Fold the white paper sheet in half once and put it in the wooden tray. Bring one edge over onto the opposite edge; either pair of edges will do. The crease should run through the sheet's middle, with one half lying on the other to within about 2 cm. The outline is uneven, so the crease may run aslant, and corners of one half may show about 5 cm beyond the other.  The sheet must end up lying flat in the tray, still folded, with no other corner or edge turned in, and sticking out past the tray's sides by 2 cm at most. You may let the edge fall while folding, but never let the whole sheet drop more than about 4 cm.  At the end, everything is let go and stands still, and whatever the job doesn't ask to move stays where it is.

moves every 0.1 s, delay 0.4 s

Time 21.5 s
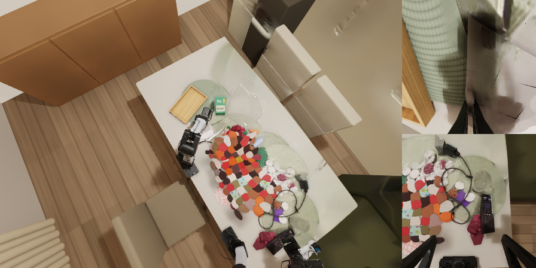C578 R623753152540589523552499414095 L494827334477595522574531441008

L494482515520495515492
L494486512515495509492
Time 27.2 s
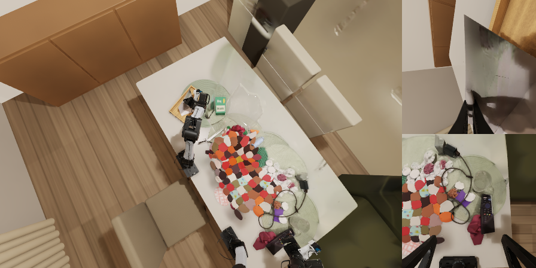C578 R623753152540589523552499414095 L467810377425546548546588488008

L516506483
L513509485
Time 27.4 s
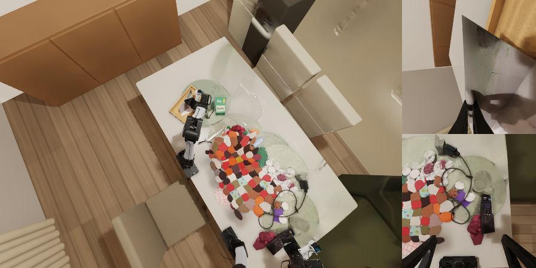C578 R623753152540589523552499414095 L471811375426546549546588487008

L512510487
L513511487
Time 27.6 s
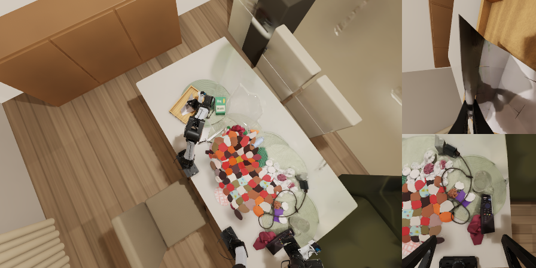C578 R623753152540589523552499414095 L476812373426546549546588487008

L511508490
L509507492
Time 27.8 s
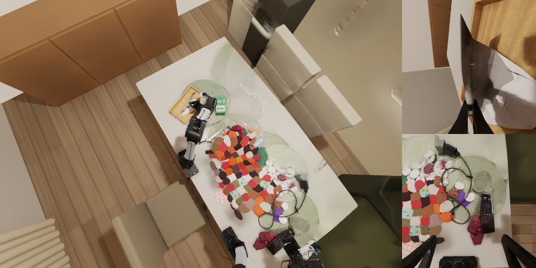C578 R623753152540589523552499414095 L478813371426546549546588487008

L506507493
L506508494
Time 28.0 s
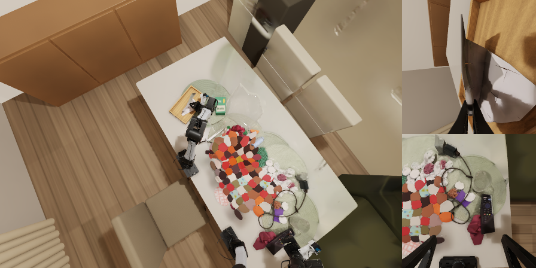C578 R623753152540589523552499414095 L479814370425546548546588487008

L507508493
L508508493
